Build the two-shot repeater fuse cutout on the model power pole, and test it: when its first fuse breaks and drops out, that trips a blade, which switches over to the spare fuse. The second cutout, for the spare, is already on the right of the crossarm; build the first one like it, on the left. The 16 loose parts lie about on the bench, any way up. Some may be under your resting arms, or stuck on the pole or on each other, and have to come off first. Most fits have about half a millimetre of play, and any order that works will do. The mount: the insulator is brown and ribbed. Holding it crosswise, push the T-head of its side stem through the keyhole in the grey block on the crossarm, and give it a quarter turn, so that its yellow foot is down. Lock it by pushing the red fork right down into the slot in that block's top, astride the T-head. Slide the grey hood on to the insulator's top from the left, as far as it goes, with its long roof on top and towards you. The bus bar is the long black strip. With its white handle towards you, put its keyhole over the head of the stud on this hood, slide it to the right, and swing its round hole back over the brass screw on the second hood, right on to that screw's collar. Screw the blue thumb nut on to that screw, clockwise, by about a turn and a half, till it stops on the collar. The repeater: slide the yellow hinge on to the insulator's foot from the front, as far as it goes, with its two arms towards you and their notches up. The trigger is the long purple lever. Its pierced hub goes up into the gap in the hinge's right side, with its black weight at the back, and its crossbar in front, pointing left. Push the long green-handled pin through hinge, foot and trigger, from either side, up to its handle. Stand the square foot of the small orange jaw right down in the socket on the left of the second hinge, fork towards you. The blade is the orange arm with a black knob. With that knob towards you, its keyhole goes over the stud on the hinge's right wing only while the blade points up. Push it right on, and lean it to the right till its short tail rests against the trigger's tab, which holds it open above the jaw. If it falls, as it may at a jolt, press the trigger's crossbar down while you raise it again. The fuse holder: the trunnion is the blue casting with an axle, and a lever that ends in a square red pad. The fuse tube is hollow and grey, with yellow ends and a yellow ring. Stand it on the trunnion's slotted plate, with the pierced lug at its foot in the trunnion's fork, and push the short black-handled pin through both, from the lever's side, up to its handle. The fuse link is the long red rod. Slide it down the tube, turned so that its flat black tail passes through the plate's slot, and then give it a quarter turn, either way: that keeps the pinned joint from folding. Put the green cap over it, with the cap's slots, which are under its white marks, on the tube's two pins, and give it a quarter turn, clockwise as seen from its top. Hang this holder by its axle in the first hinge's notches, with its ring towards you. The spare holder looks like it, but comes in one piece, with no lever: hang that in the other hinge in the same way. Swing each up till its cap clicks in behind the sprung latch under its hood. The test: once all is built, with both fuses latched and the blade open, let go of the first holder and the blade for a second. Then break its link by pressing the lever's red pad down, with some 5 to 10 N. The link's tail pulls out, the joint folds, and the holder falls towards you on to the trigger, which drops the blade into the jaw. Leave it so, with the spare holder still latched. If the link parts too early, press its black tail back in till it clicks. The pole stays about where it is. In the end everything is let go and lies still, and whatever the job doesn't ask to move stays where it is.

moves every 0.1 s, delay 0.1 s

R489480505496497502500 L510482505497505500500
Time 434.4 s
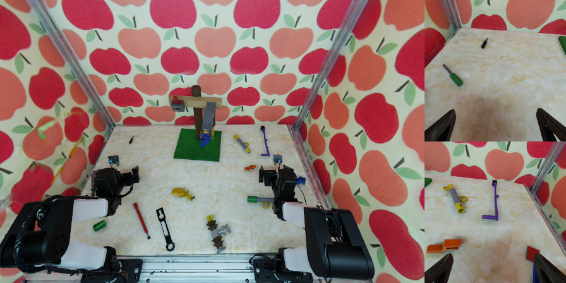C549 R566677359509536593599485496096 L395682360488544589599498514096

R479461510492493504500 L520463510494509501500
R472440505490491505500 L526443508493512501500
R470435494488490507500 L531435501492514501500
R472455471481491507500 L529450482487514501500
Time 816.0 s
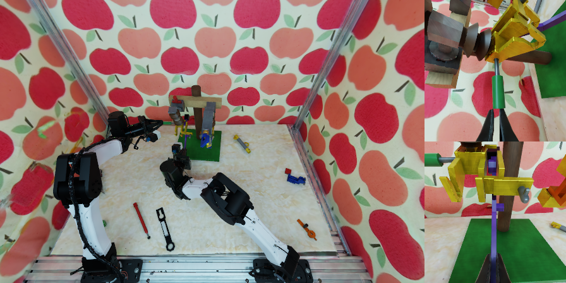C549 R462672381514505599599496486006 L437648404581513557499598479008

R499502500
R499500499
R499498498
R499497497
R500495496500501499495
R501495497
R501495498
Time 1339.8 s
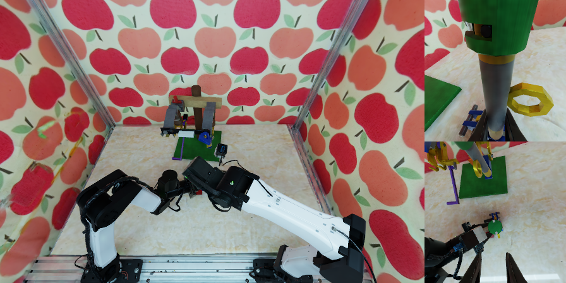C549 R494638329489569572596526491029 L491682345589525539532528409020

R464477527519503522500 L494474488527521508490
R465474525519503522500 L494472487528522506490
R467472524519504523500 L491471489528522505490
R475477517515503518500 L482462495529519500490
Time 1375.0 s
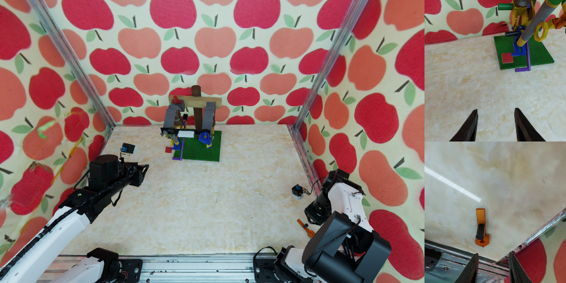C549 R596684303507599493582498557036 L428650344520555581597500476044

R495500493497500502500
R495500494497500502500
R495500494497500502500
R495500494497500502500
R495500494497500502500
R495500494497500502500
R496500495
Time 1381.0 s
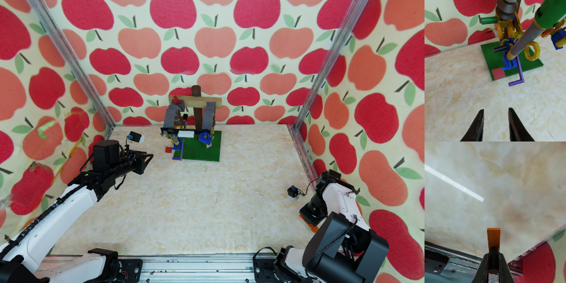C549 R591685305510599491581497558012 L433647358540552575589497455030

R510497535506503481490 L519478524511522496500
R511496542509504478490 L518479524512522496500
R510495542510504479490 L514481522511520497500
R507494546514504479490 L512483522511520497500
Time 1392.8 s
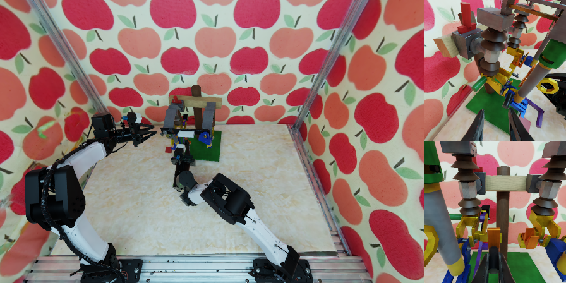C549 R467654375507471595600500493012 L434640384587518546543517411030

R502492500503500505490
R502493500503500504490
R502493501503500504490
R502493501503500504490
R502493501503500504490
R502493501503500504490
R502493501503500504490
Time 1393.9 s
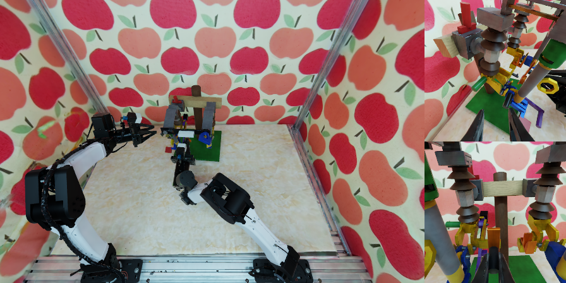C549 R467652376508468594600505493012 L434640384587518546543517411030

hold
hold
R500500503499500500490
R501499506
R501499506498500499490
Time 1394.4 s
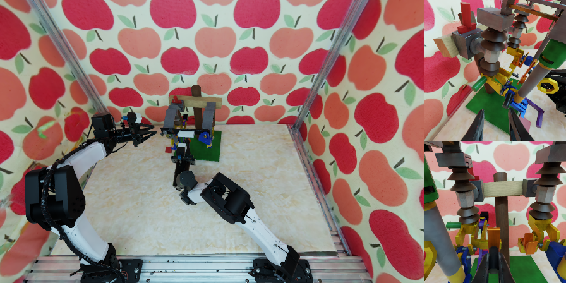C549 R467652376508468594600505494012 L434640384587518546543517411030

R500499505
R498498503
R498497501
R498496500
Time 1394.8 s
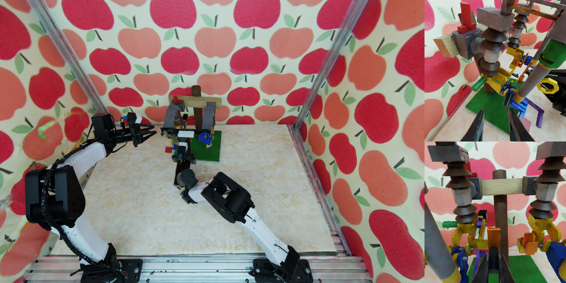C549 R468652377508469595600505493012 L434640384587518546543517411030

R498496500
R498496500
R499495500
R498495500
R498495500
R499495500
R499495500
R499495500
R499495500
R499495500499499500490
R499495500499498500490
R500494499
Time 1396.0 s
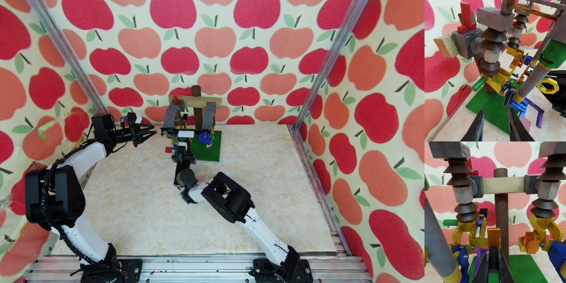C549 R467653378507470595600504494012 L434640384587518546543517411030

R501492499
R502492498
R503491498
R503491498
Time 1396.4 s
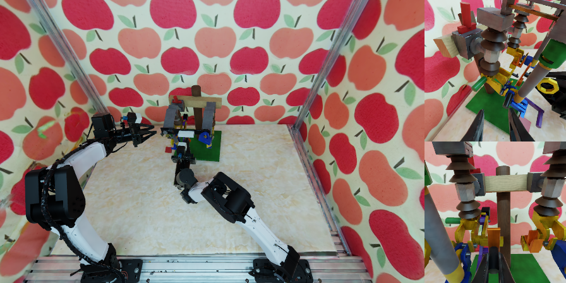C549 R467654378505471595600504495012 L434640384587518546543517411030

R503491498
R503491498
R503491498
R503491498
R503491498
R502491499
R501494499
hold
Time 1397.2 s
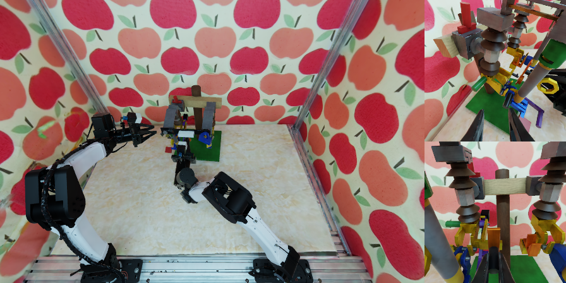C549 R467652377506470595600504495012 L434640384587518546543517411030

hold
hold
R501499500499500499490
R501498500
R501498501
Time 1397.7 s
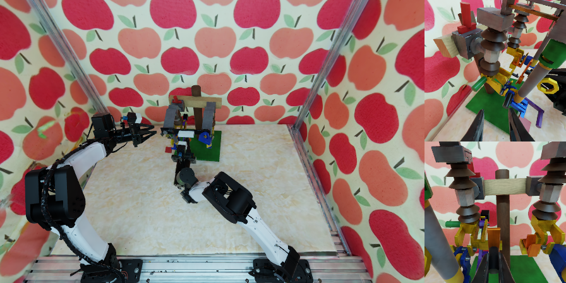C549 R467652377505471595600503495012 L434640384587518546543517411030

R501498501
hold
hold
hold
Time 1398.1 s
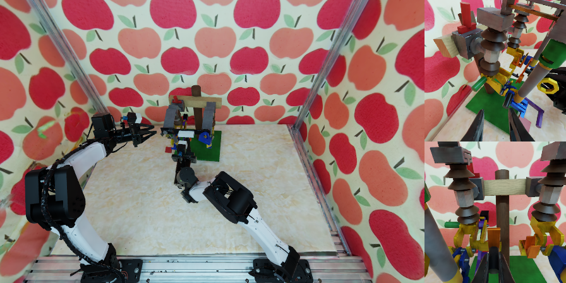C549 R468651377505471596600503496012 L434640384587518546543517411030

hold
R500500500500499500490
R500499501
hold
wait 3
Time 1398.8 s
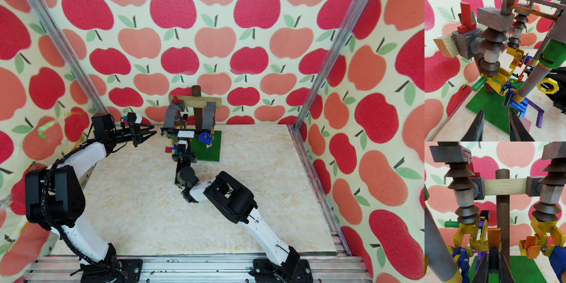C549 R468651378504471596600503496012 L434640384587518546543517411030

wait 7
R500499500500499499490
R501500500
hold
hold
hold
hold
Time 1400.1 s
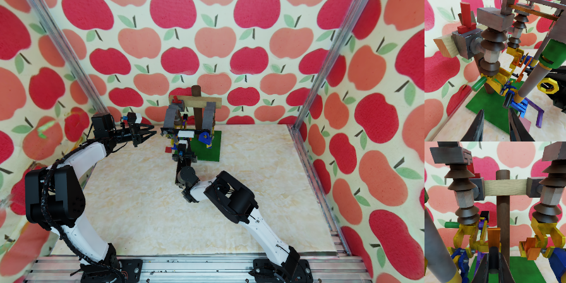C549 R468651378504471596600503497012 L434640384587518546543517411030

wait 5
R501499501
hold
R501499502
R501499502
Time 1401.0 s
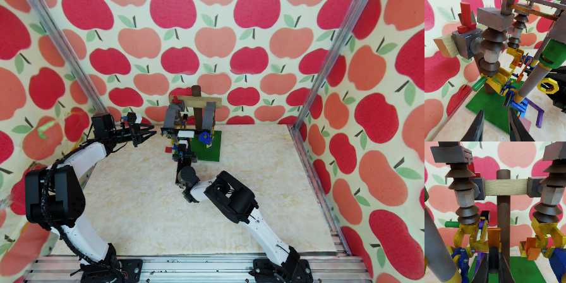C549 R468651378503471596600502497012 L434640384587518546543517411030

R500498503
R500498505
R499498504
R499497503
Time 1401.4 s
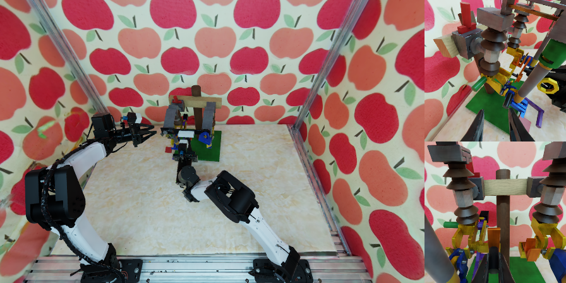C549 R468651379503471596600502498012 L434640384587518545543517411030

R499497503
R499497503
R500497502
R499497502
R499498502
R499497502
R500498502
R500497502
R500497502
R500497502
R500498502
R499497505
R500495507
R500495508
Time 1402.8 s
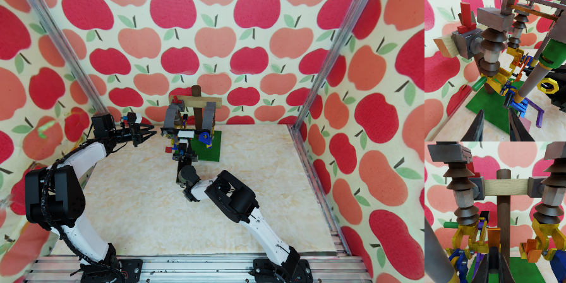C549 R468651379503471596600502498012 L434640384587518545543517411030

R500495510
R499494510
R499495509
R499496507
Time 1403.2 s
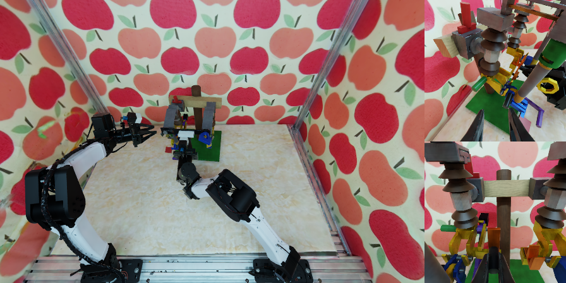C549 R469650381503471596600502497012 L434640384587518545543517411030

R499497504
R499498503
R498498502
R499498502
R499498502
R499498502
R498498502
R499498502
R499498502
R499498502
R498498502
R499498502
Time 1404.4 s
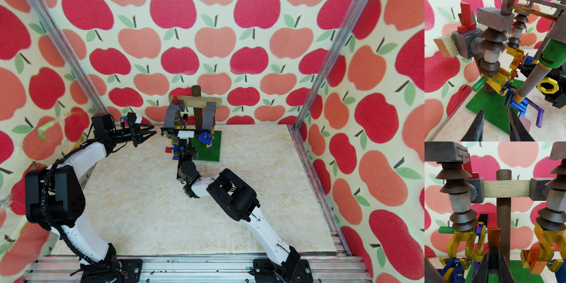C549 R469649382503472596600501497012 L434640384587518545543517411030

R498498501
R498499501
R498499501
R499498501501498504490
R501499502501497506490
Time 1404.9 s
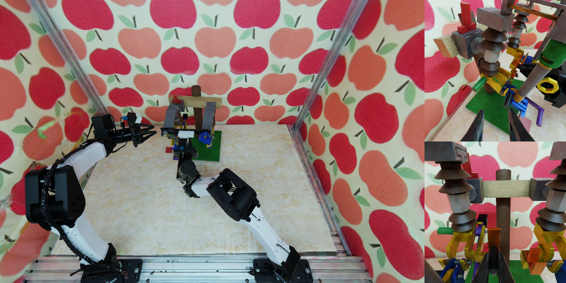C549 R469649383504472596600502497012 L434640384587518545543517411030

R502499501501495510490
R503499501502494513490
R503499500502492514490
R503500500502492515490
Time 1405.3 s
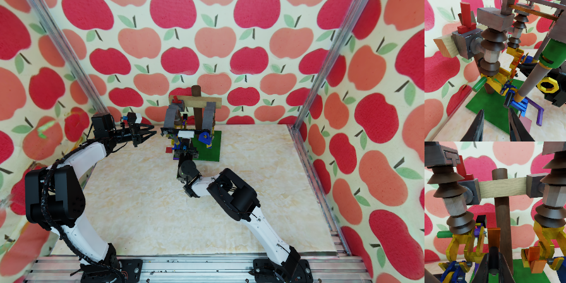C549 R470649383504472596599513499012 L434640384587518545543517411030

R503500500503491515490
R503500500503491515490
R503500500503491515490
R503500500503491515490
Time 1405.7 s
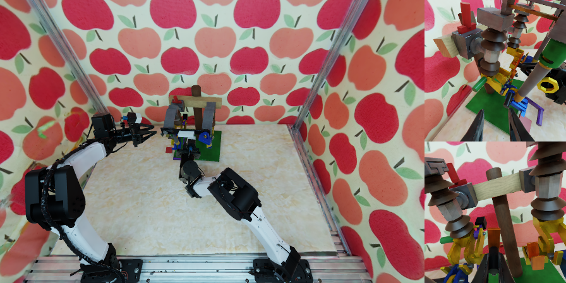C549 R471649383503471596597525505012 L434640384587518545543517411030

R503500500503491515490
R503501500503490515490
R503501500502490515490
R503501500502491515490
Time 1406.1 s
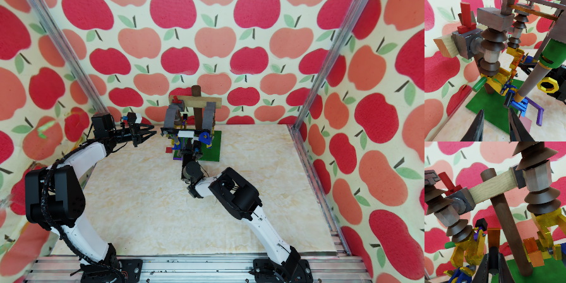C549 R472650383501469595590541512012 L434640384587518545543517411030

R502501500502491515490
R502502500503491515490
R501501500502493510490
R500500500502494506490
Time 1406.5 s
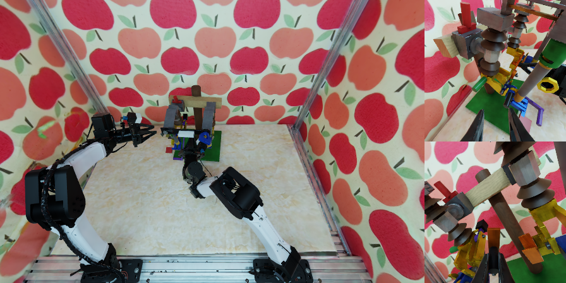C549 R473650383500469595583553517012 L434640384587518545543517411030

R499499500502496503490
R499499499502496502490
R499499499502497501490
R498499499502497500490
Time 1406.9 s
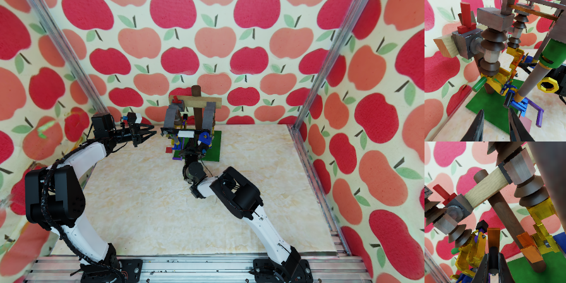C549 R474650383500469595582555518012 L434640384587518545543517411030

R498499499502497500514
R498499499502497500500
R499499499502497500500
R499501499501498500489
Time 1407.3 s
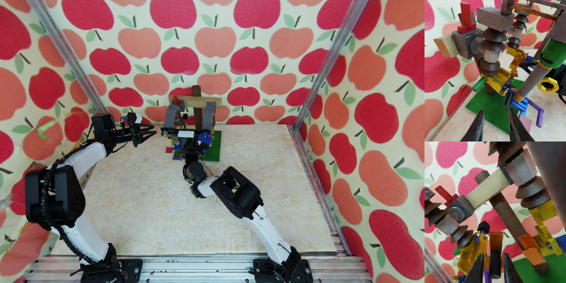C549 R473650383499468595581555520024 L434640384587518545543517411030

R499502498500499499489
R499503498500499499493
R499503498
R499503499
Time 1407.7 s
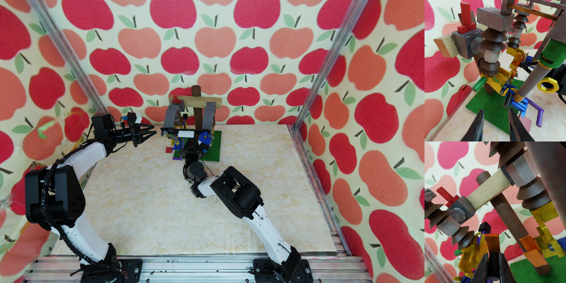C549 R473649383498467594581555521014 L434640384587518545543517411030

R499503498
R499503498
R499503498
R499503498
R499503498
R500503498
R500504499499500499506
R500504499499500499506
R500503499
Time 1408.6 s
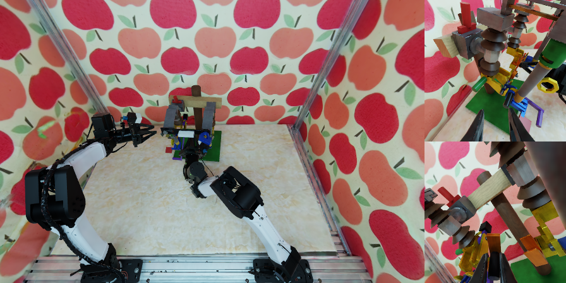C549 R473649383497467594580555522017 L434640384587518545543517411030

R500503499
R500503499
R500503499
R500503499
R500503499
R500502500
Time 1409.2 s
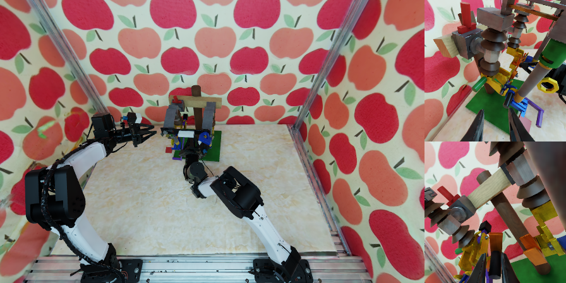C549 R473650383497467594581555522018 L434640384587518545543517411030

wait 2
R499500500
R498500500
R498499500500500500518
R498499500500500500518
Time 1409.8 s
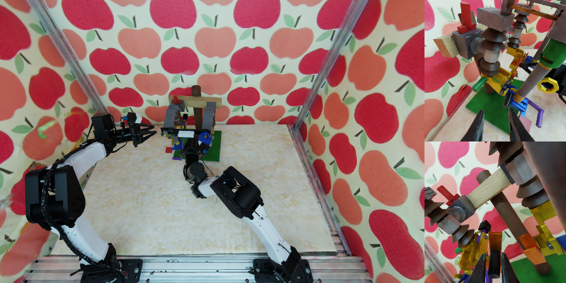C549 R473650383497467594581555522027 L434640384587518545543517411030

R499499500500500500510
hold
hold
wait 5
R498497489 L505501498494496501471
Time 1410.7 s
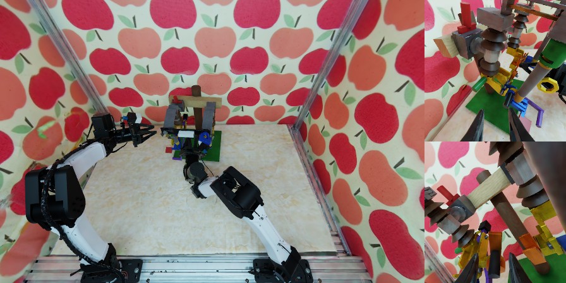C549 R473650383497467594581555522036 L434640384587518545543517411030

R497495478 L510501495487492503471
R499493469 L512505493481489504489
R500491465 L515508491478487505500
R498486463500500498500 L513513492477486505500
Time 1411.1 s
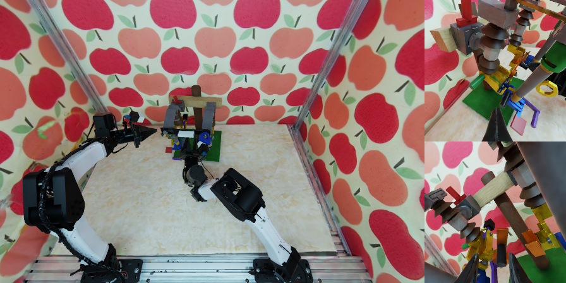C549 R472648375495467594581555523036 L437640382584526548548508413000

R497482464499500495500 L509519494477484505500
R497483471499501494500 L505518496480486504500
R495483470498500492500 L503519495482487504500
R495489468496500489500 L503519495483487505500
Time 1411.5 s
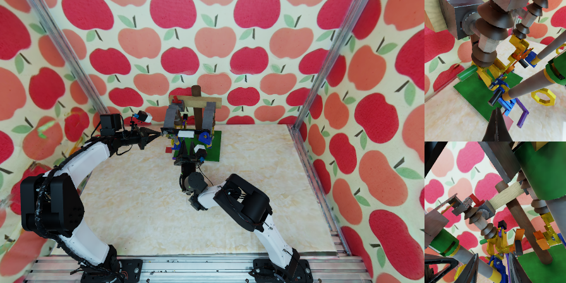C549 R470639365491466594581553527036 L440645380577539551558494418000

R495493467495500487500 L504518494484487505500
R504491468495498484500 L506520491482486506500
R514491471495497481500 L506523489481484507500
R528499477494495478500 L504525488480482508500
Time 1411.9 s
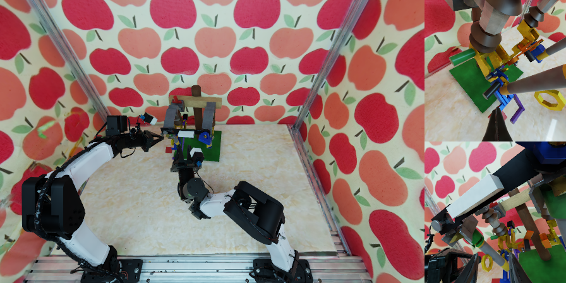C549 R471633353483471594585544529036 L442650378569551552566485427000

R532504482495493478500 L502526487481482508500
R524511489495493481500 L498521490485484507500
R524522492494492480500 L496518492488486506500
R523529490493490479500 L496517493490487506500
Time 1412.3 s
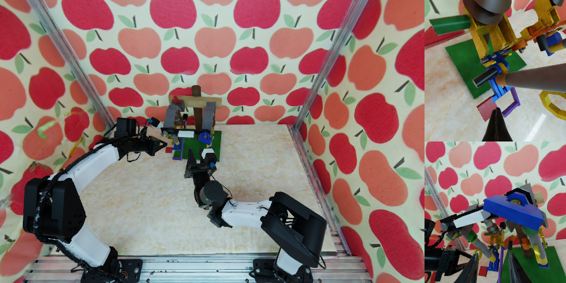C549 R482630347474476594589532533036 L444657375559563551576478439000

R523531489494491481500 L497514494492489505500
R522528490496490483500 L497513497494492504500
R518528492497490484500 L496511501497494503500
R517531493497491484500 L495510503499496502500
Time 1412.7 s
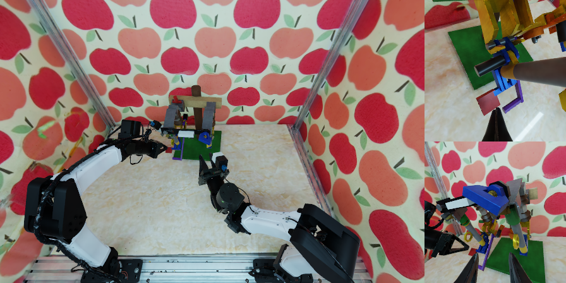C549 R492636343463485592590519540036 L444661374553568551581477446000

R513525494497492487500 L497511504499497502500
R510520495499492489500 L497509504
R509518498500493490500 L499507505
R508516499501494491500 L499507504
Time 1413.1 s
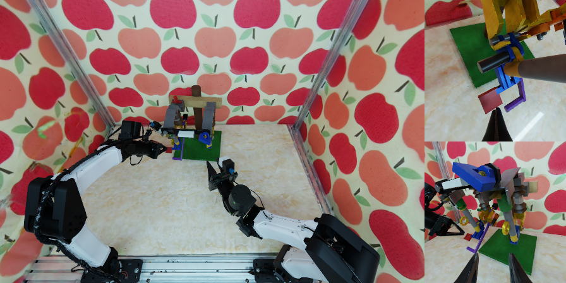C549 R498640341455489589588511546036 L443662374552569551582477447000

R506515500501494492500 L499507504
R505512499502495493500 L499507504
R506511499502496493500 L499507504
R506509499503496494500 L499507504
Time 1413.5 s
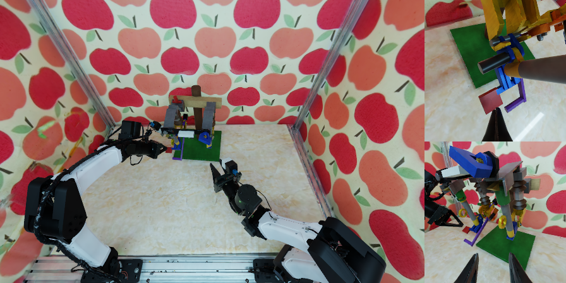C549 R500643341451492587587505550036 L443662374552569551582478447000

R507507500503497495500 L498507504
R504505500502498497500 L499507504
R502502500502498498500 L499507503
L499507503
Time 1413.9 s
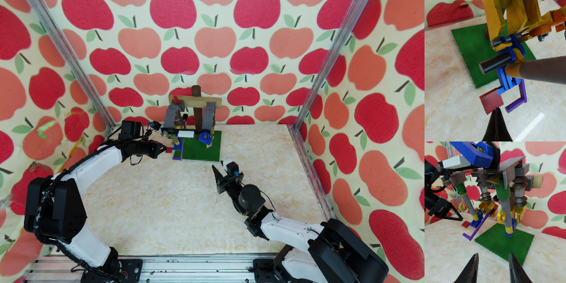C549 R501645341447493585585501553036 L443662374551569552582478447000

R502501501 L499507503
R502502501 L499507502
R502503501 L500507502
R503502502 L500507502
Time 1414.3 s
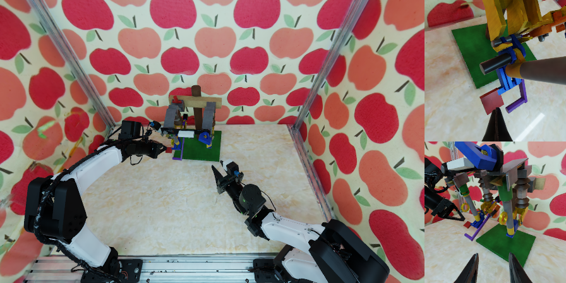C549 R501645341446493584584500554036 L443662375551569552582478448000

R503502502 L500507502
R503503502 L499507502
R503503502 L499507502
R503503502 L500507502
R503503502 L500506502
R503503502 L500505502
R503503502 L500505501
R503503502 L500505501
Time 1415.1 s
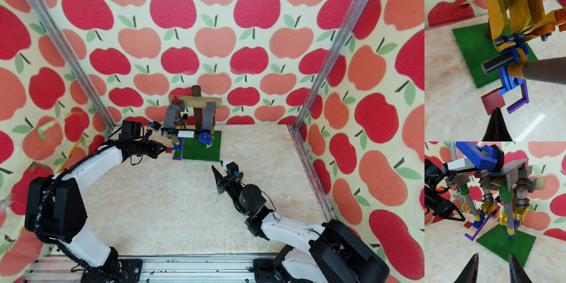C549 R501645341446492584584500554036 L443662375551569552583478448000

R502502502 L500505501
R501503502 L500505501
R501503501 L500504501
R501503501 L500504501
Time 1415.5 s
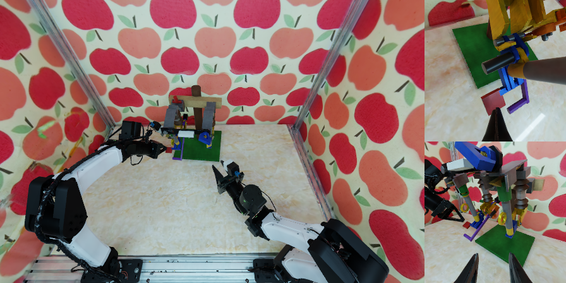C549 R502645341447491584584499554036 L443663375551569552583478448000

R501503501 L500503501
R500502501
R500502501
R500502501
R500502501
R500502501
R500502501
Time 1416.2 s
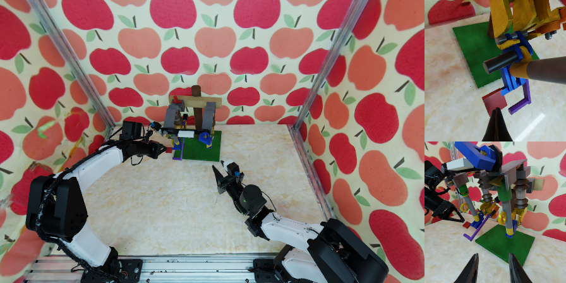C549 R502645341447492584584499554036 L443663375550569552583478448000

hold
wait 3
L502503501
L504507503502500500500
L502510505
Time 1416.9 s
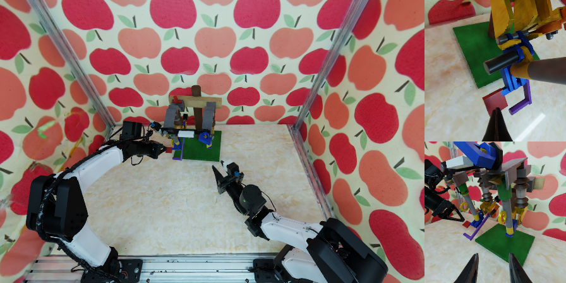C549 R501645341447492584584499554036 L443664376550569552583478449000

L500511506
L499509507
L499508506
L499508505
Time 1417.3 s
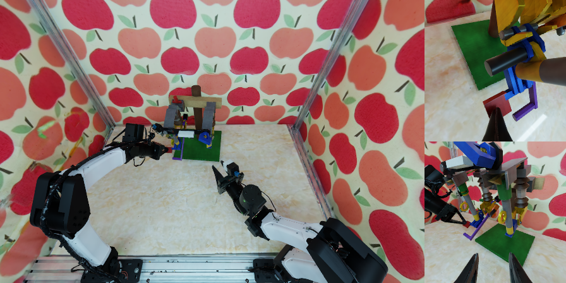C549 R501645341447492584584499554036 L443667377550569552583479448000

L499510505
L499511504
L498514504
L498514503
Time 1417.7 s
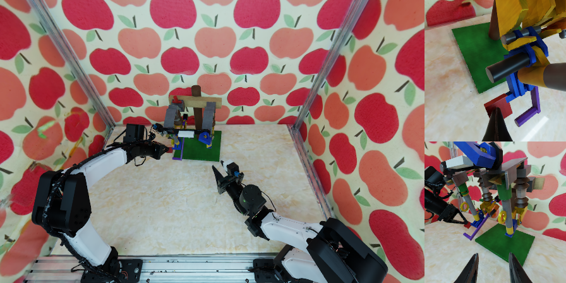C549 R501645341447492584584499554036 L444668378551568553583479448000

L498511502
L499504502
L499500502
hold
